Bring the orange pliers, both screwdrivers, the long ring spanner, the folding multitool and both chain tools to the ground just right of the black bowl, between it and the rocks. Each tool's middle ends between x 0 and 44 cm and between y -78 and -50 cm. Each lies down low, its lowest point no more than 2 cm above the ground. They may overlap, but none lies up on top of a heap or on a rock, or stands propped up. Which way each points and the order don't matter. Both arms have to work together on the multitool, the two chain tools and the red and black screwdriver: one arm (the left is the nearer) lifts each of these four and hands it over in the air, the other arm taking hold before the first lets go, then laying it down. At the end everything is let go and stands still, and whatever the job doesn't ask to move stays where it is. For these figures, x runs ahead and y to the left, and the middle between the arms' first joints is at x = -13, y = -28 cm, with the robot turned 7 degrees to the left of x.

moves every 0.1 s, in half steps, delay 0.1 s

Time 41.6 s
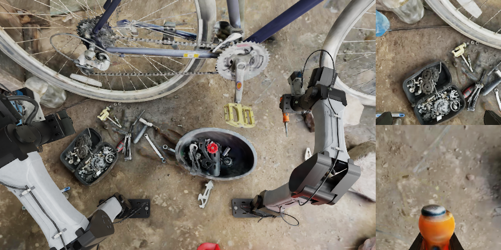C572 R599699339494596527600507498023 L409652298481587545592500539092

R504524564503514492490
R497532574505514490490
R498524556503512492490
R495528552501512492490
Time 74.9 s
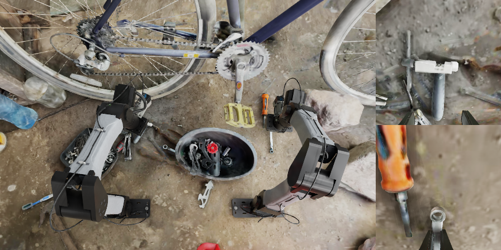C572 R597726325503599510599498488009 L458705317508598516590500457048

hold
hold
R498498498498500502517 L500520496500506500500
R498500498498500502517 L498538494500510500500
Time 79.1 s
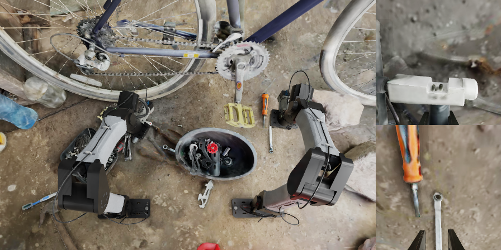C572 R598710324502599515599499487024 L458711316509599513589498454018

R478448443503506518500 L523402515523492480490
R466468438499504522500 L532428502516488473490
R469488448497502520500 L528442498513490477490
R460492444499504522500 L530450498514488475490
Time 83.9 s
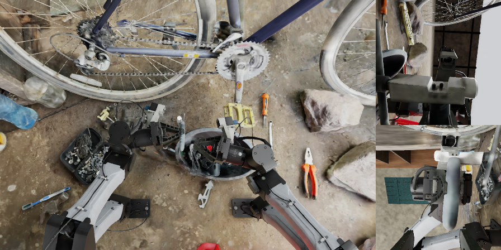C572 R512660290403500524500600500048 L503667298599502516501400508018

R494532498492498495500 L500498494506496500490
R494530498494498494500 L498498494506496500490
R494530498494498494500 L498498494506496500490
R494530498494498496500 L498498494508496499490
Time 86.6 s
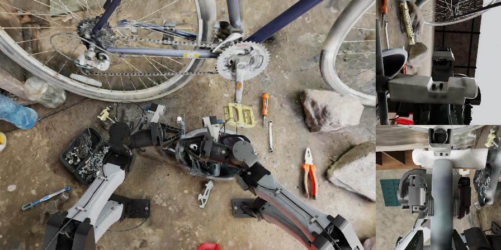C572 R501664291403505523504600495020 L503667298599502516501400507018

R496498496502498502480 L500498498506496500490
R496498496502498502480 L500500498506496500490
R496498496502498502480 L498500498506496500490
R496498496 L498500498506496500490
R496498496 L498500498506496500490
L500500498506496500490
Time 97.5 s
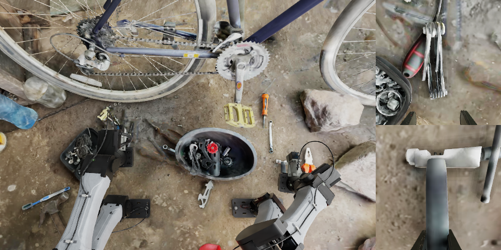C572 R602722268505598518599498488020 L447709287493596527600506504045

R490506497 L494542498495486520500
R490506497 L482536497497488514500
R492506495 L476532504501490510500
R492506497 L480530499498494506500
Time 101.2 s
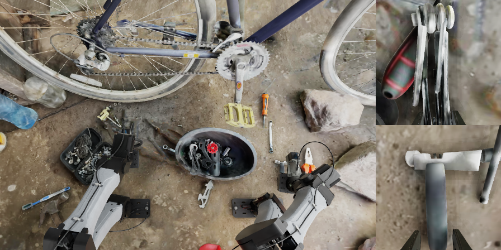C572 R601722268503598519599499488035 L446722288484595528599514507028

L500500500500500500472
hold
hold
hold
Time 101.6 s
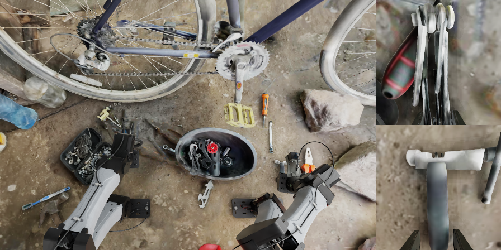C572 R601723268502598518599500488035 L446722288484595528599514507028

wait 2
R508470503504500494500 L507464508504498500490
R515442509505500490500 L511430517508498497490
R510406527512502493500 L513392521512498499490
R501382544518502497500 L516366533520498501490
R479394551519506511500 L532384536523500488490
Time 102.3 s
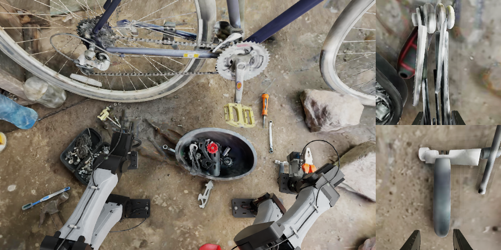C572 R599712268500598517599502489035 L446712285484596524599514508028

R464412559521508521500 L544414533523498478490
R456426559520510527500 L554438525518498471490
R448432560520512531500 L561448520516500465490
R442434560520514533500 L566450524519500461490
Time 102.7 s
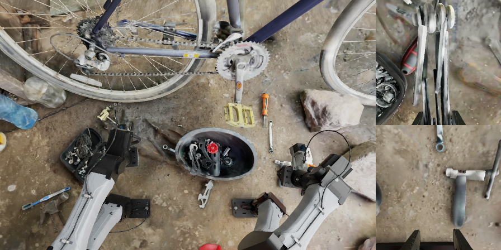C572 R592701274488596524598515488035 L452704287494595530599503511028

R440436558518514533500 L566452524519502461490
R438434558522512531500 L565460520515502461490
R436432558526512528500 L565470514511504461490
R432430557526510530500 L565480508509504461490
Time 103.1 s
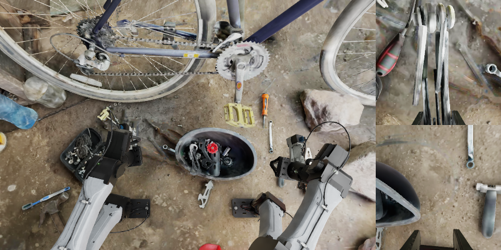C572 R582694282474592530594530487035 L459702288510593535598485513028

R449440543522510523500 L550484503506504470490
R445446542520508527507 L550484497504504470490
R433450541518506531507 L554478500506504468490
R425450541516504535500 L558472502508506465490
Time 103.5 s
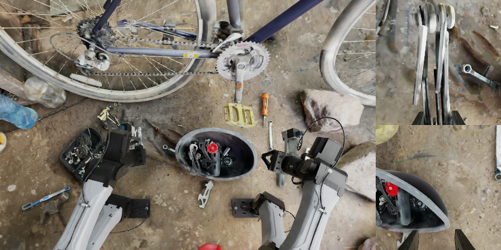C572 R573688287464586537590542489042 L465700288523590538594470513028

R414458534511504541500 L562468500507506461490
R408468526505504548500 L566464498507506457490
R417478516501504544500 L560466496505506462490
R416480510497502546507 L562462496505508460490
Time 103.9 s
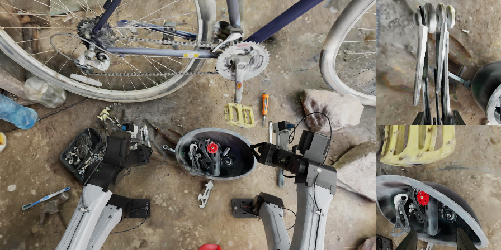C572 R561683293450575542581558494042 L472697289539582541587453512028

R413472512499498548507 L566458496505508458490
R426472507497498542500 L558462492504508464490
R424470501493496547500 L559458490501510460490
R418466503495492550500 L564452492503510454490
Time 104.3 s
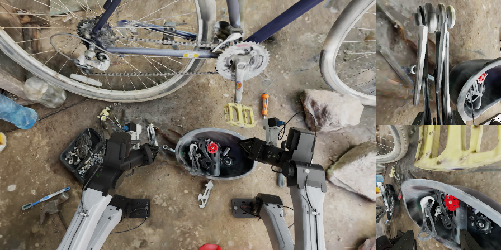C572 R551680296436563543569572498048 L479693289553573543577438510028

R436472496493494541500 L553460490502510464490
R435480494483492541508 L553458484499510462490
R430482507483490545508 L557452488501510456490
R420478509481486551507 L563442488503512450490
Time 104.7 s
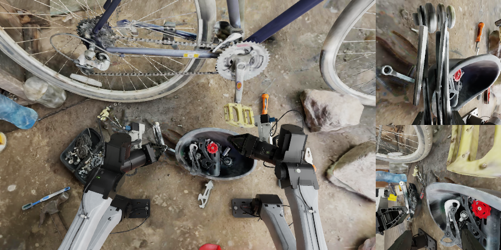C572 R541675299422548541554584503056 L486688290567560545564423507028

R420480501475486552500 L563440482499516448490
R424476495473484550500 L559442478495518448490
R429476491471484548500 L557442476493520448490
R437482486467484544500 L554452474487522449490
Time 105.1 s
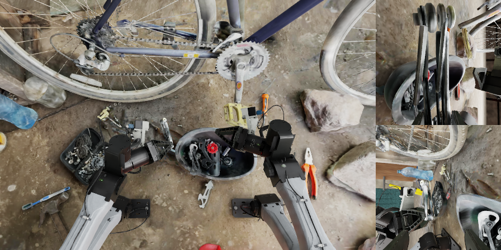C572 R529670303410526534531595508059 L493681291581538544542409502028

R441484482467484542500 L552460474481524451490
R445486484466488536500 L546464471479526455490
R449490487466492532500 L540462467479528459490
R445496490470496524500 L532458466484526465490
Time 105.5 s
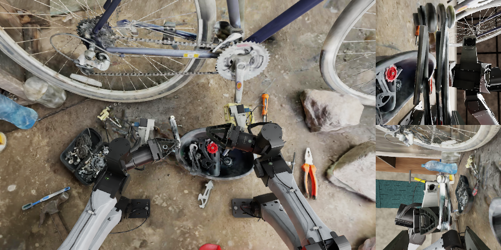C572 R520666301404508525510599505059 L500674291592517537517402502028

R445500494473498518500 L528462468486522471490
R462504501479502511500 L520476475489518481490
R473494510488506507500 L517486481489514489490
R479484511496506504500 L513488485493512492490
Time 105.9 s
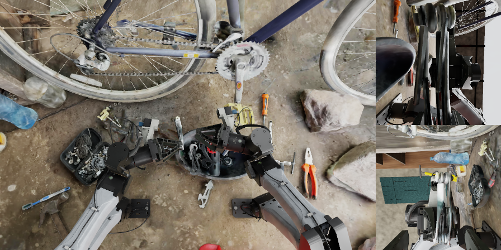C572 R513666300402504521503600495059 L502670288595507530505400507028

R479474511504506504500 L513486487499510492490
R481466513508506505500 L511486487502508494490
R483460513510506505500 L511490487500508496490
R491466509508504505500 L509488489504506498490
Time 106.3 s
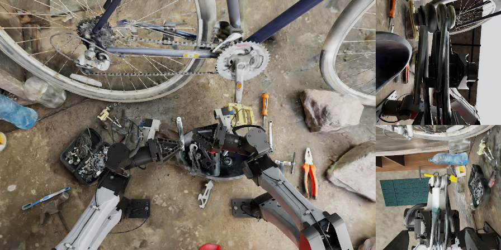C572 R511666300403505522503600494059 L502669288596505529502400509028

R496474504506502504500 L507488491508504497490
R500480500 L506486494510502497490
R502484498502500504500 L504484496510500497490
R502486498 L504484496510502499490
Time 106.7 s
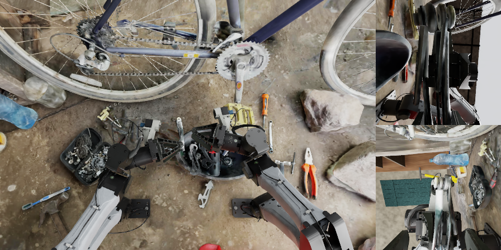C572 R511666300403504522503600495059 L502669288596504529501400509028

R502486498 L504484496510502499490
R500486496 L504484496510502499490
R500486496 L504482496510502499490
R500486498 L504484496510502499490
R502486498 L504482496510502499490
R502486498 L504482496510502499490
R500486496 L504482496510502497490
R500486496 L504482496510502497490
R500486496 L504484496510502499490
R502486498 L504486496510502499490
R502486498 L504484496510502499490
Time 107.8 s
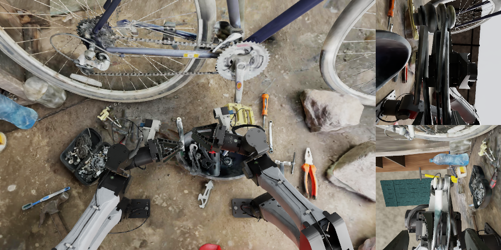C572 R511666300403504522503600494059 L502669288596504529501400509028

R502486498 L504486496510502499490
R500486496 L504484496510502499490
R476484506504502502500 L504486496510502499490
R457484513506504504500 L504484496510502499490
R459482517506504504500 L504486496510502499490
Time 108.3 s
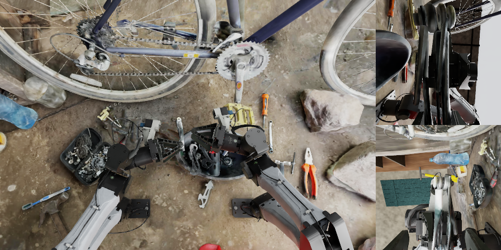C572 R508666300402504521503600494059 L502669288596504529501400509028

R459480521506508504500 L504484496510502499490
R461474519506508504500 L504486496510502499490
R461474515506506504500 L504486496510502499490
R467474516506506504500 L504484496510502499490
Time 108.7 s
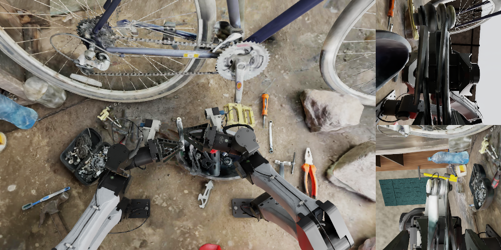C572 R502667300402505521504600494059 L502669288596504529501400509028

R469474516506506504500 L504486496510502499490
R471474514506506506500 L504484496510502499490
R479474511506506506500 L504484496510502499490
R491478509506504504500 L504484496510502499490
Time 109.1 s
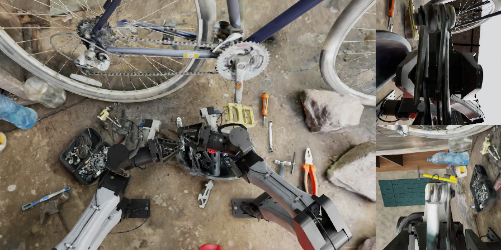C572 R499667301403505522504600494059 L502669288596504529501400509028

R498478504504502504500 L504486496510502499490
R502480500 L504486496510502499490
R504480498504500504500 L504486496510502499490
R504480498504500504460 L504486496508502499490
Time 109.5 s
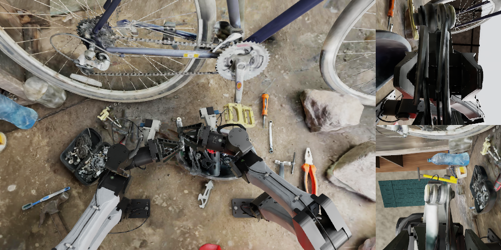C572 R499667301403505522504600494059 L502669288596504529501400509028

R504480498504500504460 L504486496508502499490
R502482498504500504461 L504486496508500499490
R502478498506500504469 L504490498
R502478498506500504469 L504490498
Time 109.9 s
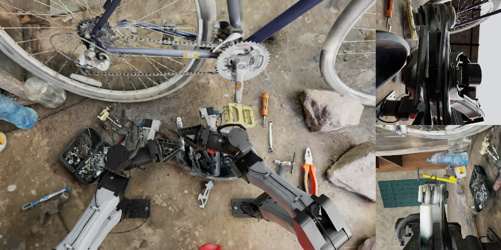C572 R499668301403506522504600494031 L502668287596503529501400507028

R502478500506500504469 L504490498
R502478500506500504490 L504490498
R502478500506500504490 L504490498
R502478500506500504490 L504490498
R502478500506500504490 L504492500
R500480500504500504490 L504492500
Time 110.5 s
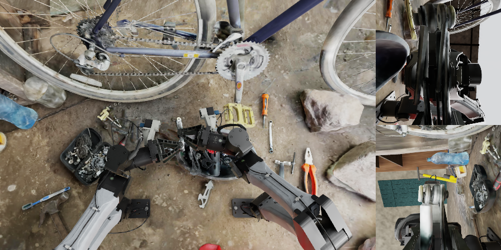C572 R499667300403505522504600494031 L502668287596503529501400506028

R500482500 L502494500
R500482500 L502494500
R500482500 L502494500
R500482500 L502494500
R500484502 L502494502
R500484502 L502494500
R500484502 L502494502
R500484500 L502494502
R500484502 L502494502
R500484502 L502494500
R500484502 L502494500
R500484500 L502494500502502500526
R500484502 L502494502502502500526
R500486502 L502494502502502500522
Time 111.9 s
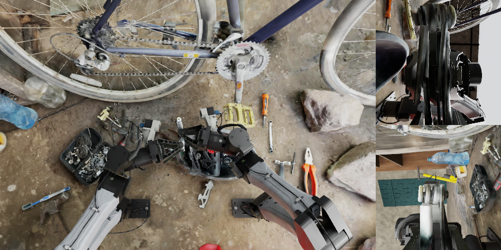C572 R499666300402505522504600495031 L503668287596503529501400505052

R498490502 L502494502
R498490502 L502494502
R498490502 L502494500
R498490502 L502494500
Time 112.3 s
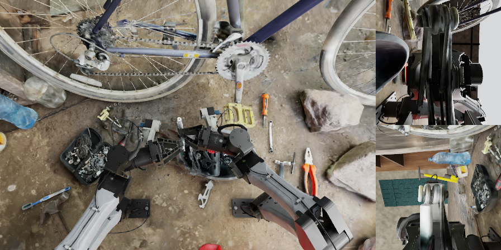C572 R499666300402505522504600494031 L503668287596503529501400505053

R498490502 L500496500
R520494499 L478506503496500500500
R540498493 L456518505492498501500
R560490504508504493490 L439520520490490507500
R567496510511506483490 L436524528489486511500
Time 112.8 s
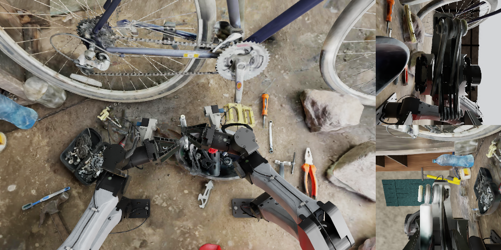C572 R505662301403503524502600497031 L497669289595504532502400508053

R549500509513504483490 L453514523495490510500
R547490513519504479490 L462510531499484516500
R553492515518506471490 L463526541493478522500
R569492517522510466490 L455540551492470531500
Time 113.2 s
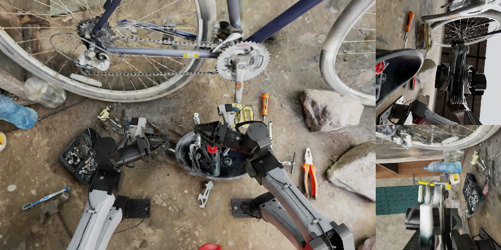C572 R515665304406517530516598492031 L491674293591516538509402518053

R571486515528510464490 L448544558494464536500
R575484515528510462490 L444544556495466538500
R577484517527512460490 L442540556495466540500
R559486516526508466490 L451530545498472532500
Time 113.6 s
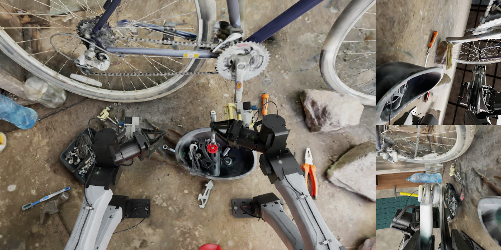C572 R529664306415534539534594491031 L485681299580536548524407529053

R561490518524508466490 L447528542498474532493
R571498519516510463490 L443532540492474533493
R570500521514510465490 L444530538490476531495
R572500527516508463490 L440528536490476533495
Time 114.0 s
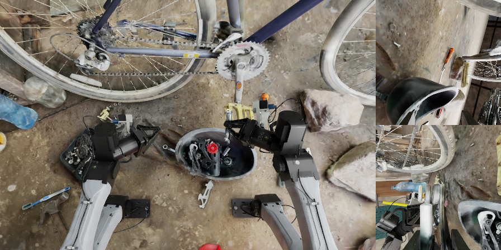C572 R540662307424545547547588492031 L479685303569550553534413536047

R578508527509508461490 L436528534490476533495
R578514527505508462490 L436528532490476533500
R580516529503504460490 L434530528490476531495
R582520529501502460490 L432528527488478531495
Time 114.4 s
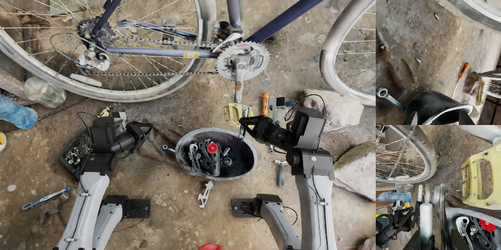C572 R552662310436557552561579488031 L472689307556562555543422545040

R588526530499502460490 L429528525488478531500
R588532530497500460490 L429526523488478531495
R588538528495498460490 L429526519486480531495
R586542528493496460490 L429526517486480531500
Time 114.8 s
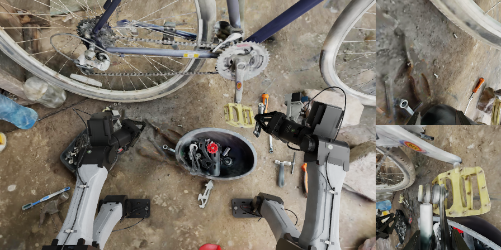C572 R566664314450569553573566483031 L464692310542573554550432554034

R563538520494494470490 L443520512490484525500
R562542522492492470490 L443520510490484525495
R564548524490490471490 L436520508486482527495
R574556531488490469490 L431524511484480529500
